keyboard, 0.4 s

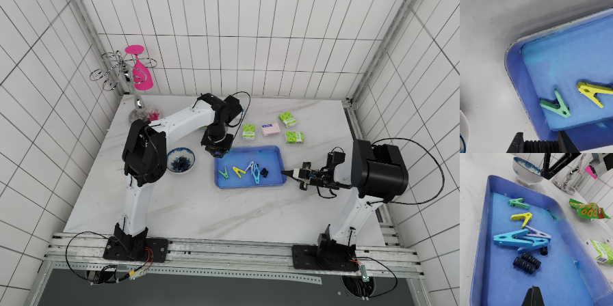R 199 782 452, -93 18 31, 19 -46 87, 0. L -47 738 511, 1 100 1, 97 -1 -24, 29. Camera 833, -1 82 57, 100 1 0

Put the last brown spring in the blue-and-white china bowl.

L> a58 r8 s4 i1 e4 x3
